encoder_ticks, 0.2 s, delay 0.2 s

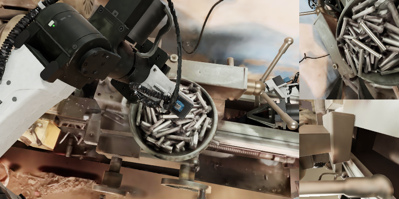R joints -24 121 67 -67 -59 -40, 302 -288 43, 12 89 -44, 3 -45 -89, 0. L joints -45 105 121 -77 9 86, 284 -10 283, 23 -45 -86, -67 57 -48, 24. Camera 59 0 713, 39 2 -92, 3 -100 -1
1769,3420,2810,1283,1373,1594,0,1535,3248,3430,1175,2147,3028,24

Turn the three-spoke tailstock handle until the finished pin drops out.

1812,3529,3029,1204,1417,1611,0,1528,3269,3434,1152,2164,3045,24
